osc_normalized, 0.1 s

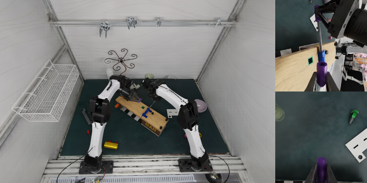R 438 -106 130, 38 -30 -87, -62 -78 0, 16. L 386 42 170, -27 -82 -50, -43 -36 83, 16. Camera -135 66 887, 64 -2 -76, -2 -100 1

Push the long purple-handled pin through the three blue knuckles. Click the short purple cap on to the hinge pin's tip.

[0.000, 0.002, 0.000, 0.000, 0.000, 0.000, 1.00, 0.000, 0.000, 0.000, 0.000, 0.000, 0.000, 1.00]
